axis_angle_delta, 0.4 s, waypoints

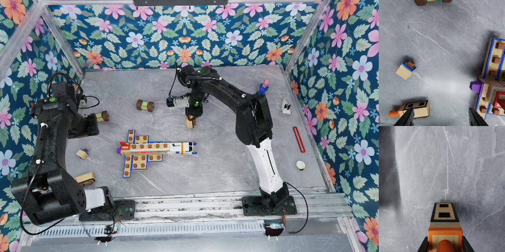R 375 -16 95, -2 19 -98, 100 -2 -3, 31. L 250 365 180, 23 4 -97, 13 -99 -1, 53. Camera -148 10 877, 51 -2 -86, -3 -100 1

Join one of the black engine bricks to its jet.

right position: -0.3 1.2 -0.9; rotation: 0.92 -0.03 0.40 3.4; gripper: 0.0
left position: -2.1 -0.2 -0.8; rotation: -0.18 0.98 0.11 5.7; gripper: 5.3
